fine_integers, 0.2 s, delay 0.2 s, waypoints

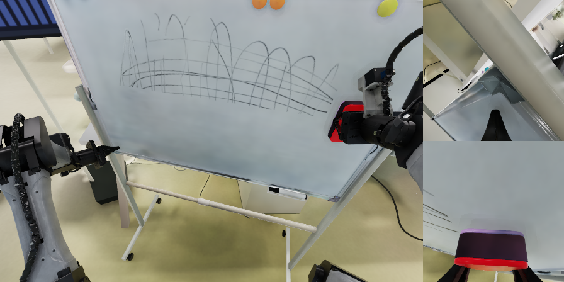R 312 -347 384, 87 -9 -48, -7 -100 6, 49. L 532 342 95, 68 -68 -28, 66 39 64, 0. Camera -65 0 676, 74 -5 -68, -4 -100 2
31202,-34738,38391,26260,-369,15568,4922,53157,34246,9523,12745,13423,-382,0

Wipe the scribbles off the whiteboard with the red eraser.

33142,-29119,42660,25896,-455,16716,772,53164,34246,9215,12724,13545,-545,0
